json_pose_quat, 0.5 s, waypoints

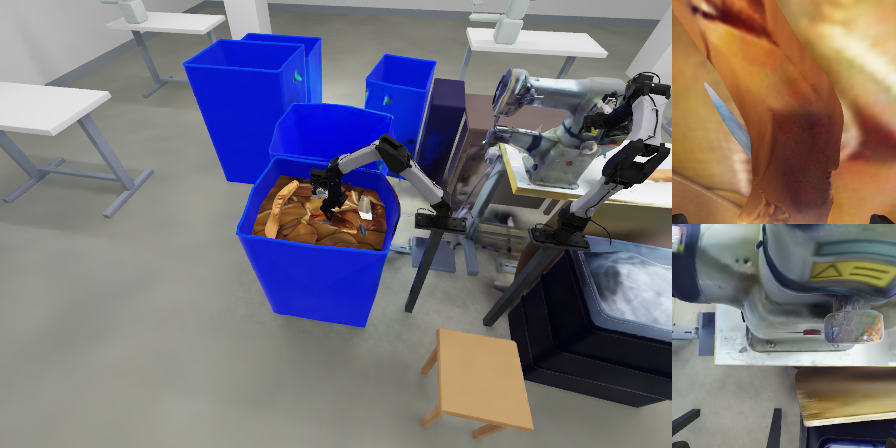R 278 -275 314, 50 0 -87, 1 -100 1, 92. L 24 690 -40, -1 2 -100, 94 -35 -2, 88. Camera -918 494 951, 65 13 -74, 19 -98 -1
{"right": {"position": [0.278, -0.275, 0.314], "rotation": [0.001, 0.967, 0.006, 0.256], "gripper": 0.092}, "left": {"position": [0.024, 0.690, -0.040], "rotation": [0.012, -0.822, -0.570, 0.000], "gripper": 0.088}}

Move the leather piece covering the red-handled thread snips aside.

{"left": {"position": [0.027, 0.672, -0.066], "rotation": [-0.002, -0.829, -0.559, 0.005], "gripper": 0.087}}
